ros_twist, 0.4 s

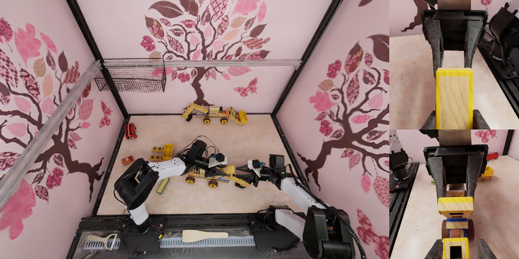R 198 -159 155, 21 96 -19, 98 -21 0, 32. L 209 -92 154, -19 -92 -35, -98 20 1, 31. Camera -123 63 887, 63 -1 -77, -2 -100 0

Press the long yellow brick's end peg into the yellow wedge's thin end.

right_twist: {linear: {x: 0.002, y: -0.005, z: -0.003}, angular: {x: -0.33, y: 0.03, z: 0.11}}
right_gripper: {position: 0.054}
left_twist: {linear: {x: 0.000, y: 0.000, z: 0.000}, angular: {x: 0.00, y: 0.00, z: 0.00}}
left_gripper: {position: 0.018}
